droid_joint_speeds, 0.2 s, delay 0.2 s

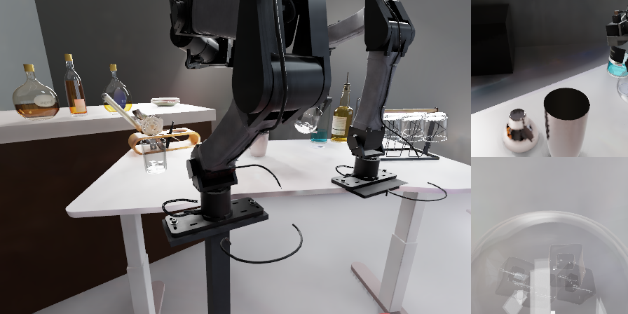R joints -4 84 75 -75 1 0, 268 -249 151, 9 -2 -100, -8 -100 1, 84. L joints 2 36 49 -31 50 14, 215 113 325, 65 -74 -21, -75 -66 0, 92. Camera -427 393 276, 86 -42 -30, -44 -90 0

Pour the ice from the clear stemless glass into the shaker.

[0.19, -0.15, 0.02, 0.75, -0.06, -0.11, 0.54, 0.00, 0.00, 0.00, 0.00, 0.00, 0.00, 0.00]
